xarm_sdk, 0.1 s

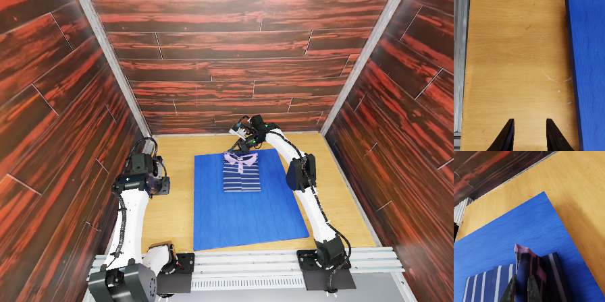R 473 40 159, -9 86 -50, 88 -16 -45, 12. L 247 337 202, 48 0 -88, 1 -100 0, 33. Camera -147 73 867, 66 -1 -75, -2 -100 -1
right.set_servo_cartesian([472.6, 39.6, 159.2, -138.1, -48.0, 45.8])
right.set_gripper_position(107)
left.set_servo_cartesian([246.8, 337.4, 202.0, -180.0, -28.7, 0.5])
left.set_gripper_position(304)

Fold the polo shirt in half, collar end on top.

right.set_servo_cartesian([472.6, 39.6, 159.7, -138.1, -48.0, 45.8])
right.set_gripper_position(0)
left.set_servo_cartesian([246.7, 337.4, 202.2, -179.9, -28.8, 0.4])
left.set_gripper_position(315)
